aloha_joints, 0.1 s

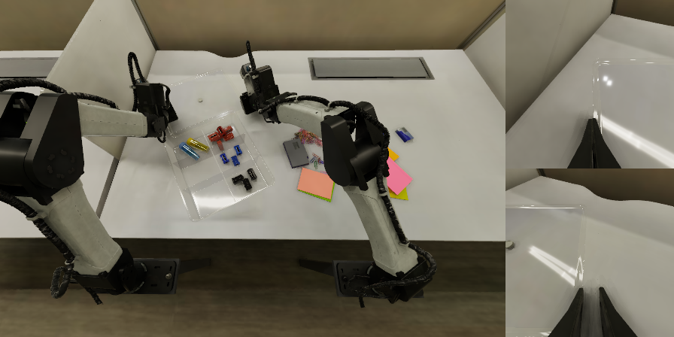R joints 30 152 118 -3 1 1, 594 35 15, 71 40 -58, 49 -87 0, 22. L joints -3 123 67 15 -25 -20, 524 352 19, 71 38 -59, 47 -88 0, 1. Camera 57 5 554, 41 1 -91, 1 -100 -1
[-0.057, 2.139, 1.164, 0.260, -0.428, -0.343, 0.01, 0.531, 2.646, 2.067, -0.046, 0.013, 0.017, 0.23]

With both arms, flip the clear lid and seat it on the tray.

[-0.055, 2.140, 1.164, 0.262, -0.425, -0.346, 0.00, 0.551, 2.655, 2.075, -0.048, 0.039, 0.028, 0.00]
